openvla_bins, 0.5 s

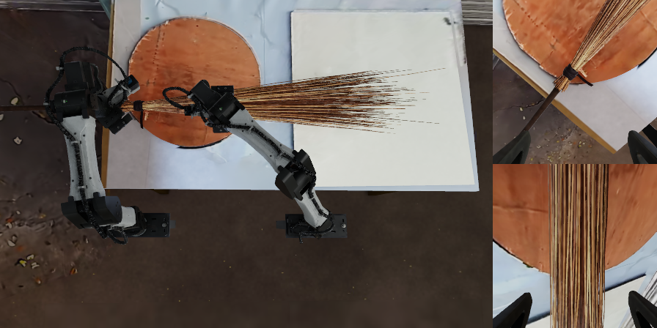R -69 -180 1185, 2 -25 97, -3 -97 -25, 94. L -368 -163 1065, 11 -13 99, 63 78 3, 94. Camera 1278, 6 -16 -99

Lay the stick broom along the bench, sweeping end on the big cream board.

128 125 139 128 129 129 255 127 129 127 128 127 127 255
